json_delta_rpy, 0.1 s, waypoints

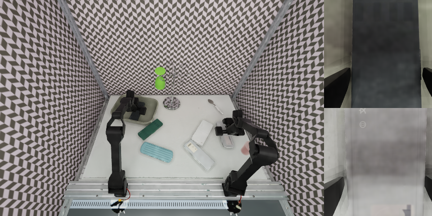R 347 -383 19, 26 0 -97, 1 -100 0, 84. L 548 281 31, 41 -10 -91, -25 -97 -1, 75. Camera -124 69 877, 64 1 -77, 0 -100 -1

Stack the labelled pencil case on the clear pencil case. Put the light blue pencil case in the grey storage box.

{"right": {"position": {"x": -1.9, "y": 2.9, "z": 26.6}, "rotation": {"roll": 0.0, "pitch": 0.0, "yaw": -0.1}, "grip": 1.00}, "left": {"position": {"x": -2.6, "y": -1.6, "z": 50.3}, "rotation": {"roll": -0.1, "pitch": -0.3, "yaw": -0.1}, "grip": 0.88}}
